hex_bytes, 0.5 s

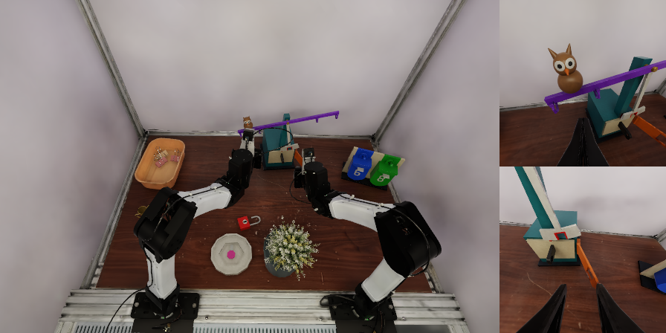R 221 760 593, 0 44 90, 100 -8 4, 39. L 17 667 631, 18 10 98, 98 1 -18, 0. Camera 894, 2 79 62, 100 -2 0

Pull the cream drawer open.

7876139388A6885811ADD800800800800800800FFF
